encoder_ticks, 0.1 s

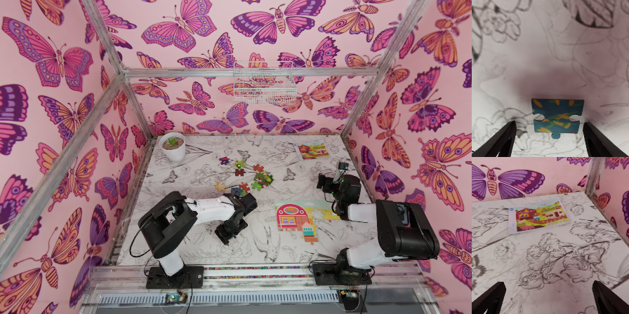R joints -8 86 21 41 0 2, 379 -357 94, 90 -13 -42, -16 -99 -3, 92. L joints -53 97 51 -46 0 -92, 154 101 14, -3 2 -100, 64 -77 -3, 72. Camera -137 90 879, 63 -1 -77, -2 -100 0
1960,3032,2293,2509,2054,2067,92,1450,3147,2626,1526,2050,1000,72

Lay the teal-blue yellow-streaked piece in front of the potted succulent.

1960,3032,2293,2509,2054,2067,92,1449,3163,2610,1571,2046,1005,66
